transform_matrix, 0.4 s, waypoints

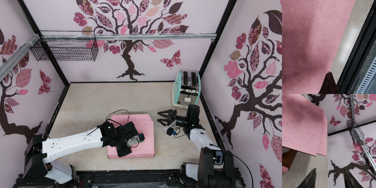R 273 -175 194, 33 94 -12, 34 0 94, 47. L 124 10 125, 9 -21 -97, -95 -31 -2, 0. Camera -143 -54 879, 65 -2 -76, -3 -100 0
right matrix: -0.884 0.337 0.325 0.273 0.345 0.001 0.938 -0.175 0.316 0.942 -0.117 0.194; gripper: 0.047
left matrix: 0.299 -0.950 0.093 0.124 -0.925 -0.313 -0.214 0.010 0.233 -0.022 -0.972 0.125; gripper: 0.000

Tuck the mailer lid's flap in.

right matrix: -0.880 0.348 0.324 0.273 0.346 0.000 0.938 -0.175 0.326 0.938 -0.121 0.190
left matrix: 0.300 -0.952 0.060 0.119 -0.932 -0.306 -0.196 0.015 0.205 0.003 -0.979 0.121
